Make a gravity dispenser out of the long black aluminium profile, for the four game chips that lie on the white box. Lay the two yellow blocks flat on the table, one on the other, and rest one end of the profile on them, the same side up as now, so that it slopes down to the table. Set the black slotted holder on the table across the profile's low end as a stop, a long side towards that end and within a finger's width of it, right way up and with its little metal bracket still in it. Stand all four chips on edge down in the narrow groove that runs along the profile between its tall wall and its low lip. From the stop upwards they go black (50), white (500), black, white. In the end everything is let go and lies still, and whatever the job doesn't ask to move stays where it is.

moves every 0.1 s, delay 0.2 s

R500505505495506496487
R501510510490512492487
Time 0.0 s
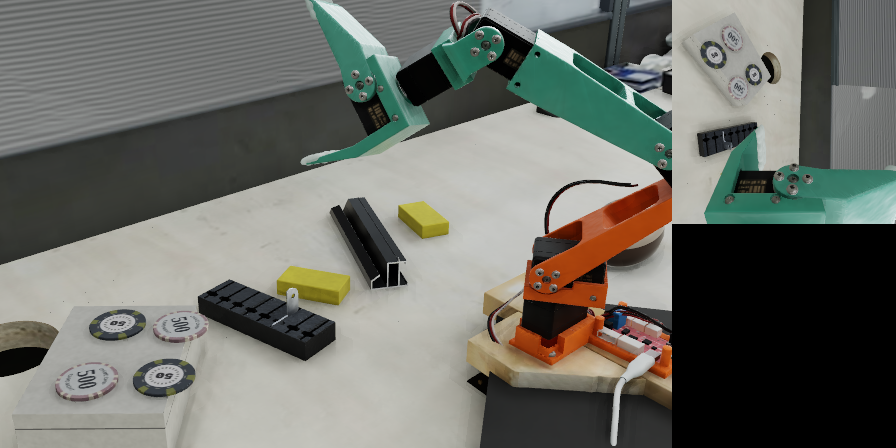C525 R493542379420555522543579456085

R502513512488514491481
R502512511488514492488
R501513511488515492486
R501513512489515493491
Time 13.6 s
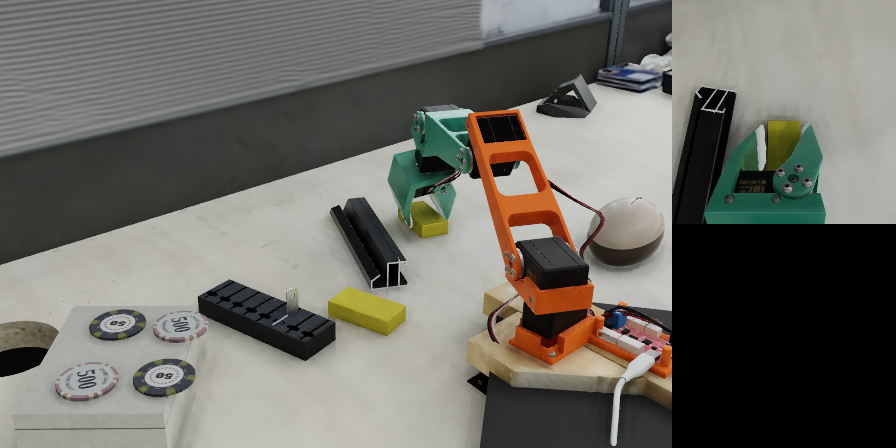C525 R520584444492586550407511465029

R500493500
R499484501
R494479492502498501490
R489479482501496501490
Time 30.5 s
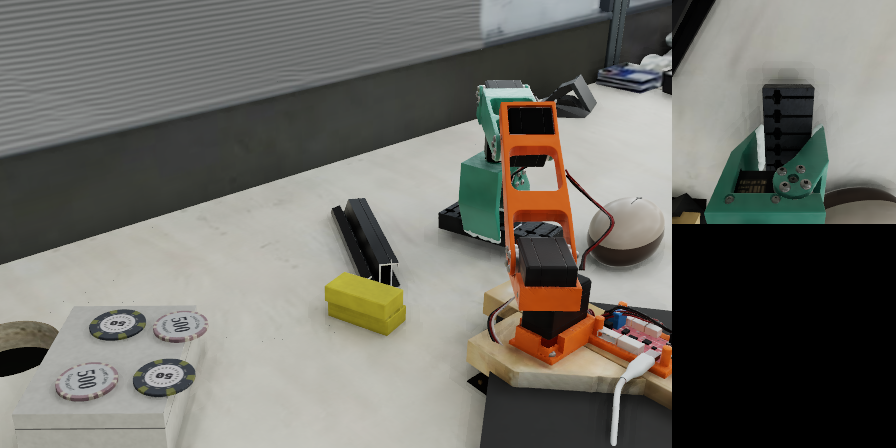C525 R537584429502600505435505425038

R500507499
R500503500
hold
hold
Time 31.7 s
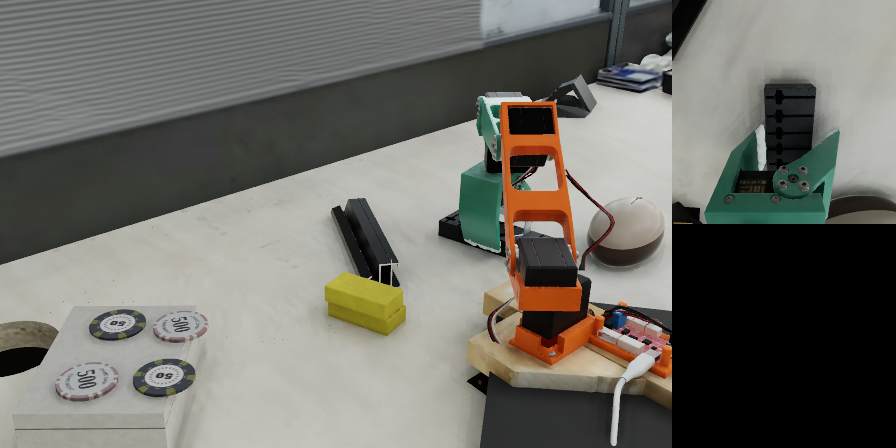C525 R537586429502600505435505424048

R498489500
R496479499501498500500
R493482500503490499500
R492487500503483499500
R490489500502481499494
R489491499501480499494
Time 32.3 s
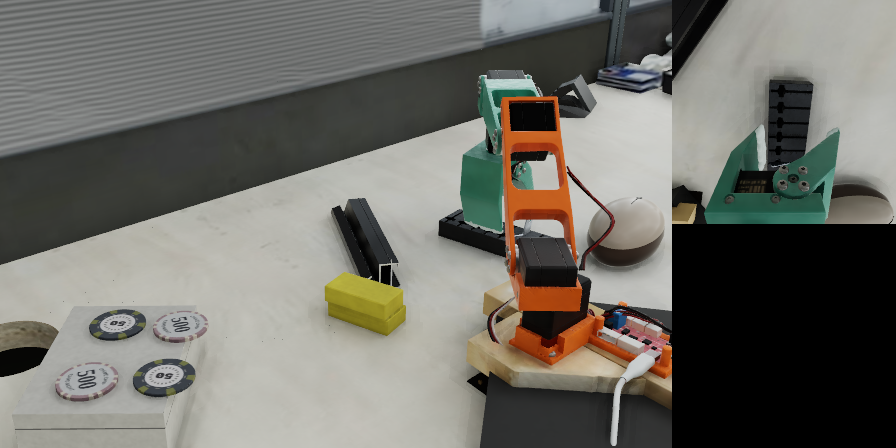C525 R537581429502600508442508419049

R489492499502480499494
R490492499503481499500
R490493499502481498500
R489493500502480498500
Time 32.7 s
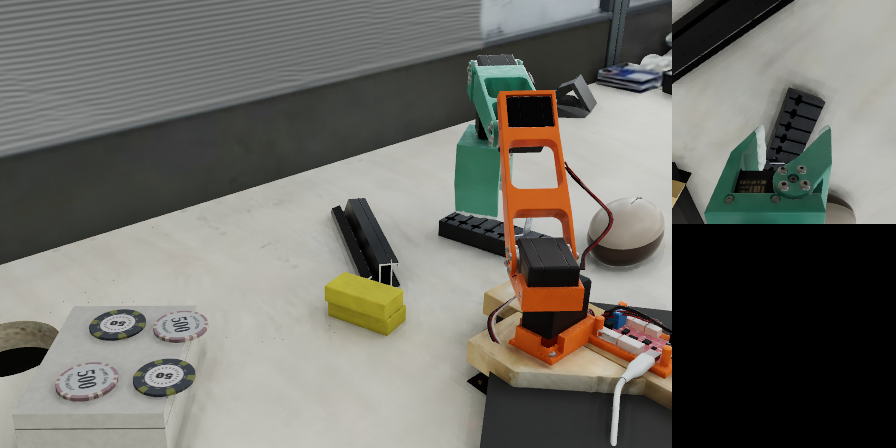C525 R533577429502600510467510406042

R489493500502480498500
R489493500503481498500
R489494500503481498495
R489497499502480498495
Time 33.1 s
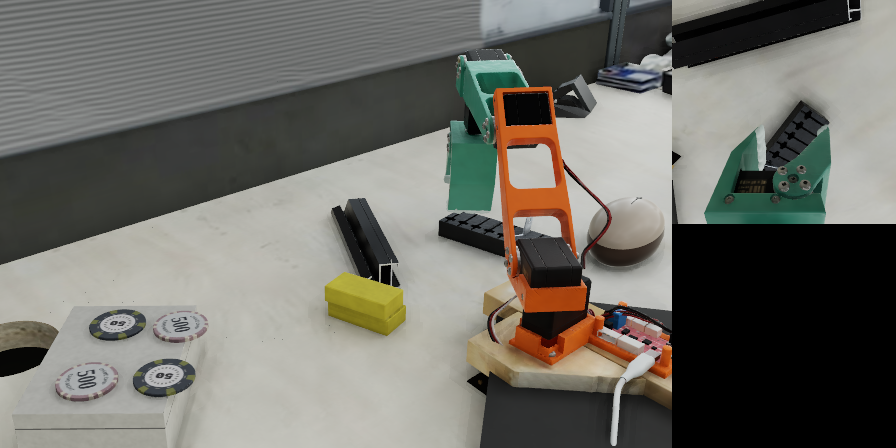C525 R530576429501599512495512401041

R489498499502480498500
R488498499500481498500
R489498500501481498500
R489498500503480498500
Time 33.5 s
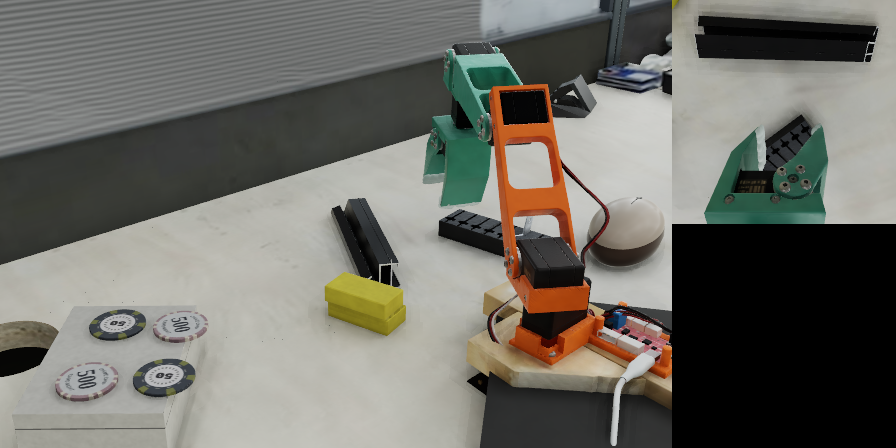C525 R526574428500599515524514404037

R488499499502480498500
R488500499501480498500
R488500500502481498500
R488499500503481498500
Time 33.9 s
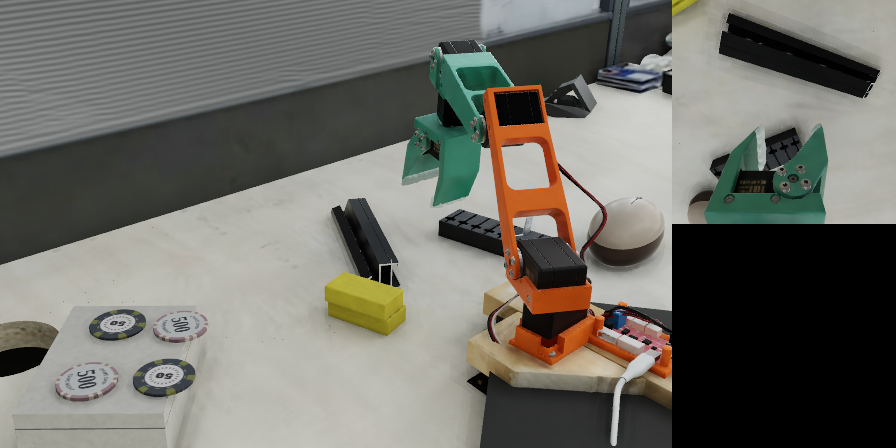C525 R522574428499599516551514415037

R489500500503480498500
R489500500503480498500
R488501499501481498500
R488502499501481497500
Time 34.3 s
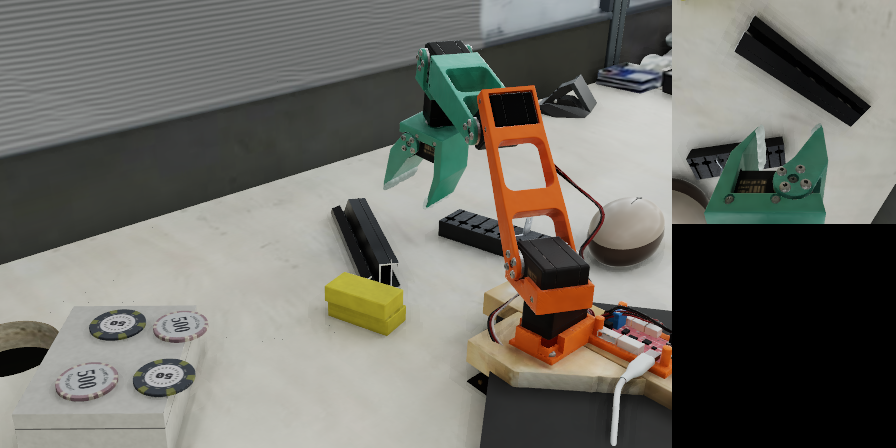C525 R519574428498598518573514433037

R489501499502480497500
R489501499502481498500
R489501499502481498500
R489502499502480497500
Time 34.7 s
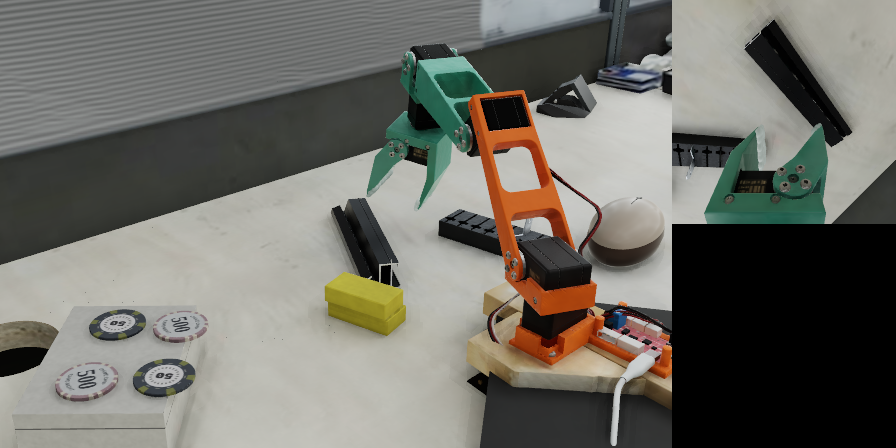C525 R515574428496598521589513457037

R489502498503480497500
R490501498503481498500
R491503498502483498500
R491502500503485498500
